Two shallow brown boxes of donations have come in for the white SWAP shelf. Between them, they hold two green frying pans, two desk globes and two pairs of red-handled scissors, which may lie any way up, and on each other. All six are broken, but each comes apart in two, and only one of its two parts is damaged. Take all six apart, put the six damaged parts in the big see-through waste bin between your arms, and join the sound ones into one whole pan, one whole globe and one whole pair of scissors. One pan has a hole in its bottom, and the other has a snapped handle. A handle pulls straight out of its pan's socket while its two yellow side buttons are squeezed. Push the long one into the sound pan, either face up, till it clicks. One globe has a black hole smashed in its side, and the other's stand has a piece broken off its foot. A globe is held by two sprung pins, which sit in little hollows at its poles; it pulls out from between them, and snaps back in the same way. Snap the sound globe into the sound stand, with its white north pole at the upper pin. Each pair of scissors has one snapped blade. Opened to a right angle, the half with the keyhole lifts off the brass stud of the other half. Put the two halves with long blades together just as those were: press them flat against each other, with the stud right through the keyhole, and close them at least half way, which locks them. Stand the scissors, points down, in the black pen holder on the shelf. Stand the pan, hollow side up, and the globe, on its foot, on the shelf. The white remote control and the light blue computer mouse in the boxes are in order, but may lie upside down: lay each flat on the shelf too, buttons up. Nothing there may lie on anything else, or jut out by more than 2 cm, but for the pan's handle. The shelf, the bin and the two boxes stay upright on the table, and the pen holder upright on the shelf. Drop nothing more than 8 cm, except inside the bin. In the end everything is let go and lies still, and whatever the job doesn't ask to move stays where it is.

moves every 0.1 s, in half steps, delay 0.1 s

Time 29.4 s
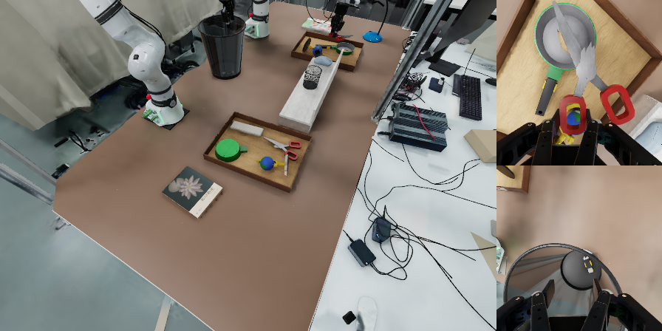C555 R477639575509597520473522406063e371553497 L638686639488598481517484403041e554557696

R536496479523530497500 L450464464483492512490
R538500480524530500500 L450464460483492512490
R540502479524530500500 L447468461482490511490
R540502479524530500500 L450470460483490512490
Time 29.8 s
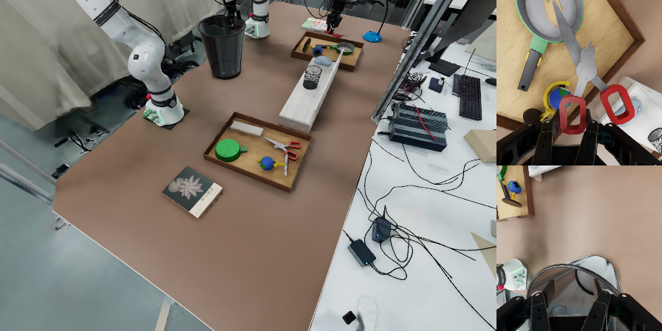C555 R485637570517593534453537420063e369553496 L627678631480593469525474407041e549555698

R540500479525528503500 L448474459483492512490
R540500479525528503500 L446474458483492512490
R541500481526526505500 L446478458483490512490
R541504481526526505500 L443480457483492512490
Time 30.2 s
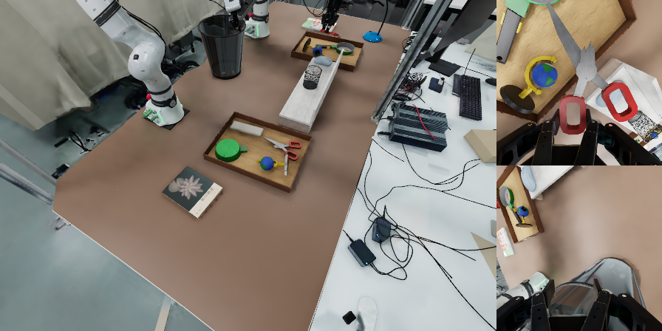C555 R494637565524586546437549440063e370553495 L617673622474587457534467412041e544553700

R541504481528524506500 L445482456483492512490
R542502480528524506500 L447482456485492513490
R539502482527524508500 L446482458485492513490
R541500481527522508500 L445480456484492515490
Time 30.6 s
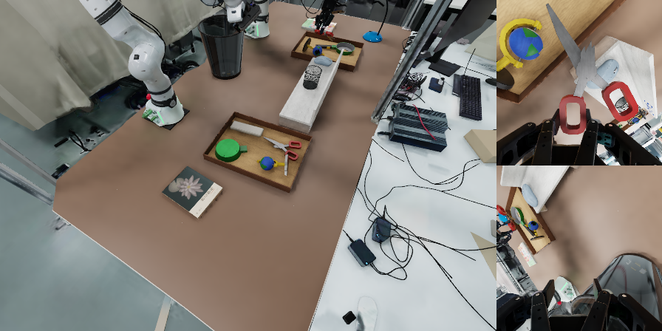C555 R501637561529578556427555461063e374551493 L607671614470580448542462418041e540552700

R541500481529522509500 L445482456484492515490
R544502480531522510500 L447482456484492515490
R543502482530520511500 L447482456485492513490
R544500485530518511500 L445480457485494513490
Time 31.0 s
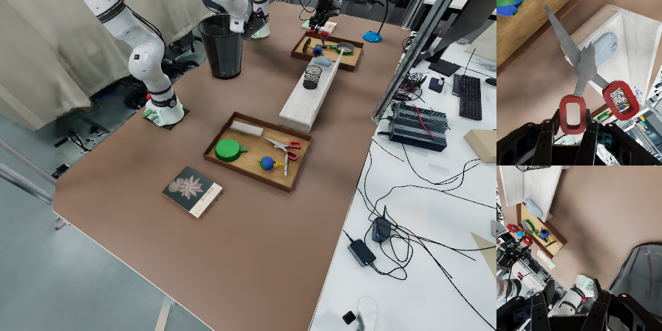C555 R511637556536566566417555490063e381550491 L594667604464569437552459425041e538551700

R543500482532518512500 L445480457484494515490
R544500480532518512500 L447480456484494515490
R542502480532516512500 L447484456484494515490
R544500480531514514500 L445482456486494516490
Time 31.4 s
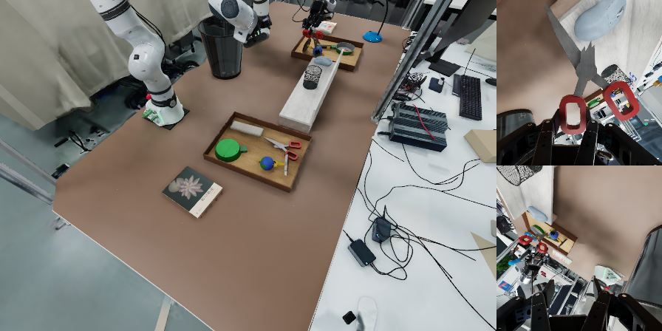C555 R519637551540553574413547514063e389549489 L583663595459557429560458432041e535551700

R544502480533514515500 L447482456486494516490
R544504480533512515500 L449482457486494516490
R543508482533512515500 L447482456484494517490
R541510481532510517500 L447484456484494517490
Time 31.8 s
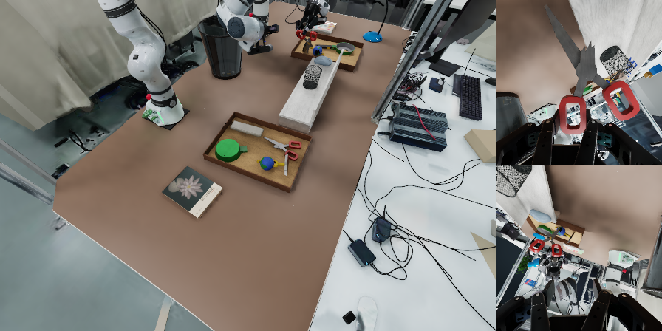C555 R528637547544539581411532533063e399549487 L572659586456545422567459439041e534551698

R541514481532510517500 L447484456486496516490
R539516482534508517500 L447482456486496516490
R539522482534508517500 L448482455486496516490
R536524483534506517500 L449484457485496518490
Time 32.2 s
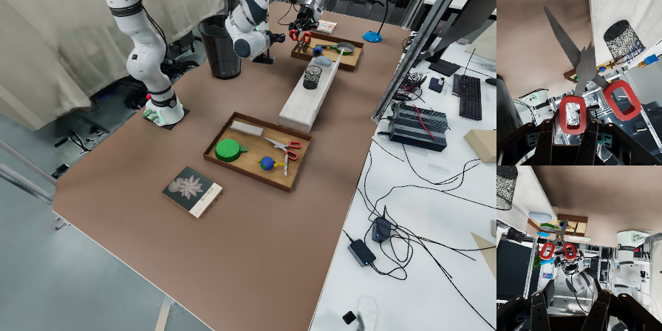C555 R536639542546525585411511545063e410551485 L560656577454531417574462445041e535551696

R536526483534506517500 L449484457487496518490
R535528485534504517500 L449482457486496516490
R535530485531502518500 L449484457486498516490
R534526489529500518500 L455486460489498515490
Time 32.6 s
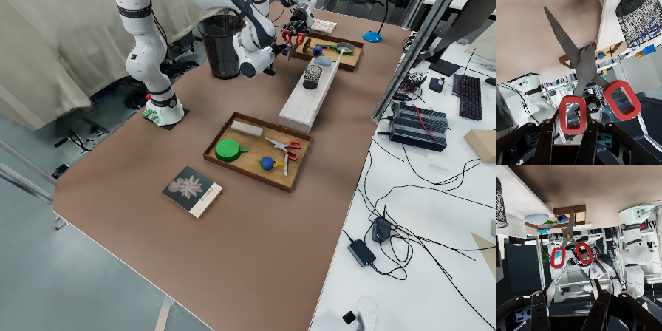C555 R543644539548509587414488549063e423555481 L549652568452517414580467450041e536552693

R522516495517500510500 L478494477493498510490
R517512506513500506500 L480492480495498506490
R517508512510500507500 L478490481492498507490
R518510513510498507500 L476492480493500506490
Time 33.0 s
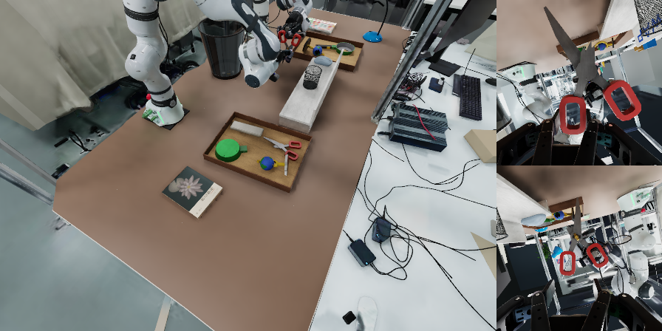C555 R547647537548502588415477547063e431559479 L544651563452510413582470452041e537553690

R514510513505498504500 L483496484495500506490
R509504513 L489492486496500505490
R507502514 L486496487496498505490
R508504512 L487496490
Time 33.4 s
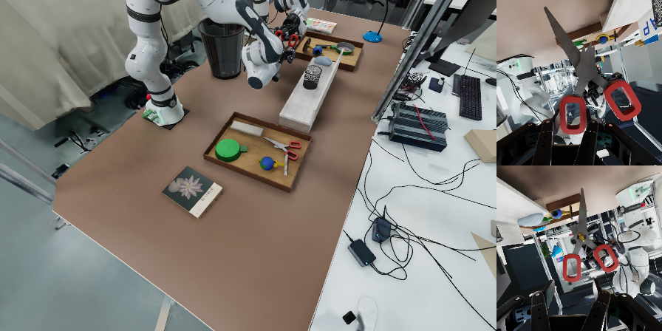C555 R550648540548499588415473546063e435561479 L539649560452503412584472453041e539555687

R506506507 L491496491497500503490
R503506503 L491496491497500503490
R501504503 L490496489498500505490
R501504503 L491498491
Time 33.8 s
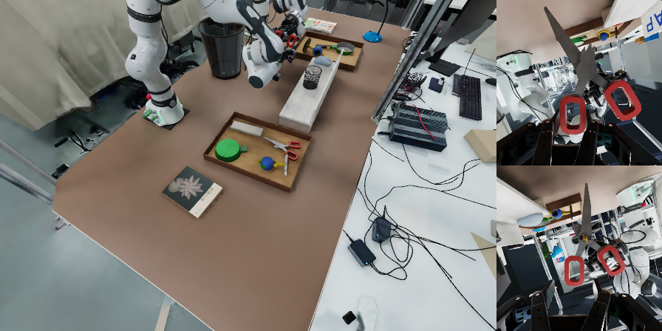C555 R550648541548499588415473546063e436562479 L537649558452500412585474454041e539555686

R501504503 L495496496
R501504503
R501504503
hold
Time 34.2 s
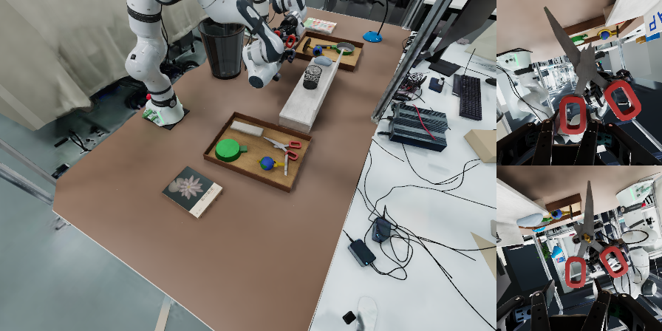C555 R550648541548499588415472546063e436562479 L536648557452500412585474454041e539555686

hold
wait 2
R505500513501502503491
R511502525502502505491
R516502532502502505493
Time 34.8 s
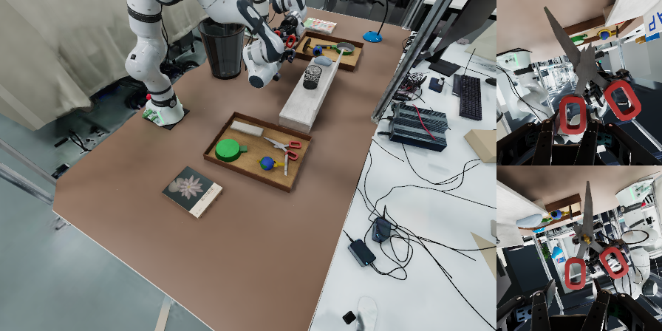C555 R551649542548500588416471546057e436562479 L536648557452500412585474454041e539555686

R514502526
R509500513
R508500512
R508500512
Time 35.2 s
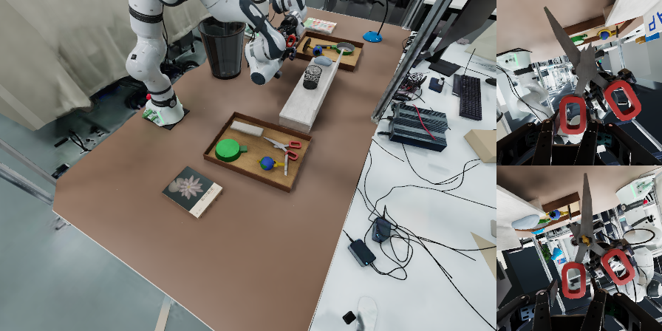C555 R553649547548500588417469546054e438563481 L536648557452500412585474454041e539555686

R509500513499502502500
R506500507
R506498507
R506498511
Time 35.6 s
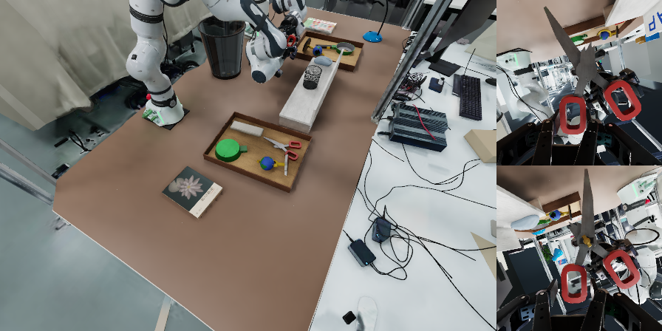C555 R554649549549501587417469546054e438563482 L536648557452500412585474454041e539555686

R506500511
R506500507
hold
hold
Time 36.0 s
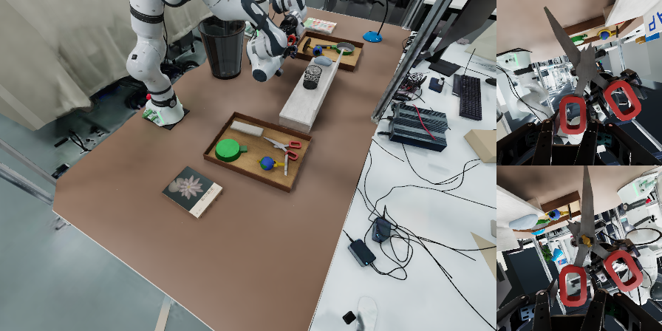C555 R555649551549501587417469546054e439564482 L536648557452500412585474454041e539555686

hold
hold
R500500500503500499460
R500500500501500498460
